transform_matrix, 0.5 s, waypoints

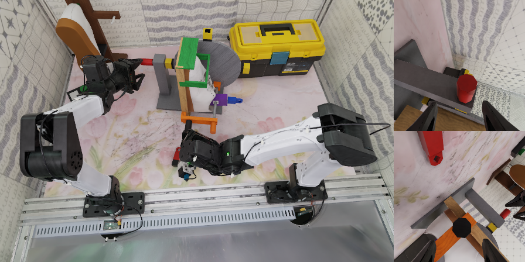R 174 29 124, 78 33 -54, 13 75 65, 57. L 428 199 190, 76 -56 -32, 35 -6 94, 55. Camera -192 26 833, 48 -2 -88, -7 -100 -2
right matrix: -0.617 0.134 0.775 0.174 0.576 0.749 0.329 0.029 -0.536 0.649 -0.539 0.124; gripper: 0.057
left matrix: 0.547 0.347 0.762 0.428 0.823 -0.060 -0.564 0.199 -0.150 0.936 -0.319 0.190; gripper: 0.055

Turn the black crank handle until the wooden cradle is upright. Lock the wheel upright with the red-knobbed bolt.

right matrix: -0.613 0.130 0.779 0.189 0.589 0.732 0.342 0.040 -0.526 0.669 -0.525 0.113; gripper: 0.055
left matrix: 0.551 0.317 0.772 0.453 0.823 -0.051 -0.566 0.189 -0.140 0.947 -0.289 0.189; gripper: 0.054
